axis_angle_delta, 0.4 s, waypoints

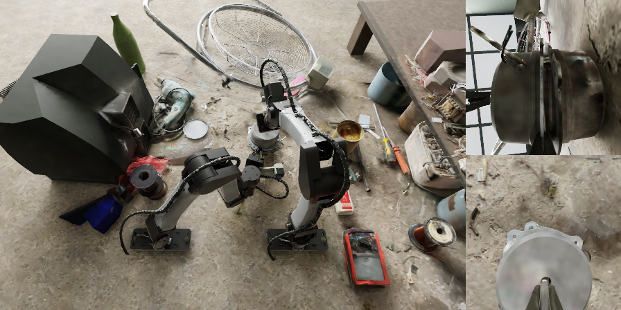R 399 -141 137, 46 10 -88, 22 -98 1, 8. L 330 -117 62, 95 -30 -9, -8 6 -100, 3. Camera -196 -26 920, 51 1 -86, 1 -100 -1

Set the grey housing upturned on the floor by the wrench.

right position: 0.0 0.1 -1.4; rotation: 0.76 -0.65 0.08 0.6; gripper: 0.0
left position: -0.2 0.0 0.8; rotation: -0.84 -0.55 0.01 1.7; gripper: 0.0
